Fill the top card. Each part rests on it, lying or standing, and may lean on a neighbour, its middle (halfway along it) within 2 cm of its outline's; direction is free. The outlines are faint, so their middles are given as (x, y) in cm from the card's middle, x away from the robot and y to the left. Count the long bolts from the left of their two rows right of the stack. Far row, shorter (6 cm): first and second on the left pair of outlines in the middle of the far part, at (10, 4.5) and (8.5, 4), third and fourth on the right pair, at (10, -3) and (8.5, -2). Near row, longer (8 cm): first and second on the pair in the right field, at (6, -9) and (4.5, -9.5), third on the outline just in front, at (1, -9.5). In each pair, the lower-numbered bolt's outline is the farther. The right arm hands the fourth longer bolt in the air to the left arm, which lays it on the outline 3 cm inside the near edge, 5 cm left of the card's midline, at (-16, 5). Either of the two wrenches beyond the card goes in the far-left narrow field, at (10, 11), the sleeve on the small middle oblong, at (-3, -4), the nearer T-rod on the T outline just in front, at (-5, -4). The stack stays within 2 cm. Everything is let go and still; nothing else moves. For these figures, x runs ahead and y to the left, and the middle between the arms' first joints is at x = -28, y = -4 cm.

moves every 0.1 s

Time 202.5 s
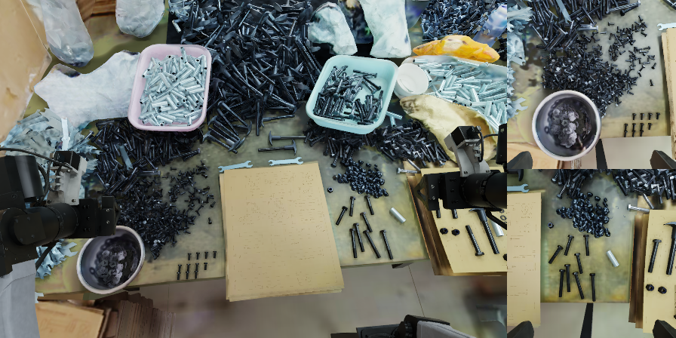C562 R594646319494590543600505504092 L422643299498589546600500504092

L501501507500503500460
L503502514500506500460
L507505531500513501460
L511505546501519502466
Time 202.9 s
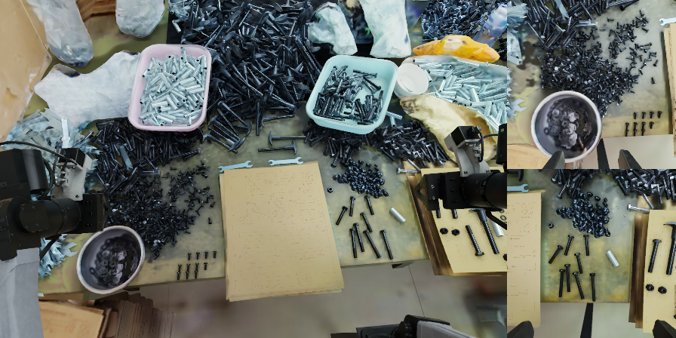C562 R594646319494590543600505504092 L422646303500591542600500500035

L520506564504528502476
L527509574505534501492
L537517581506539501500
L544523585507542500500
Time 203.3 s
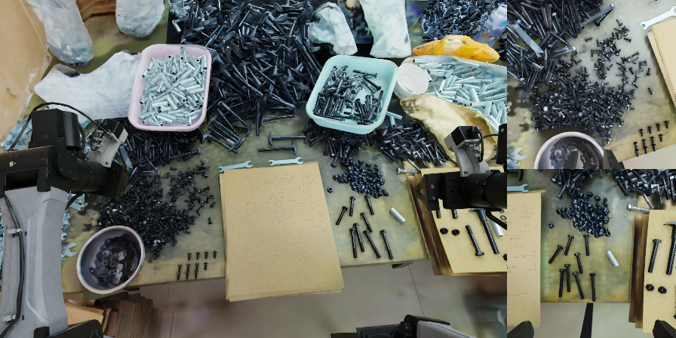C562 R594646319494590543600505504092 L428654324510592538596502471019

L552532583508544499500
L557537581510545498500
L562543573510544498500
L566546568511544497500
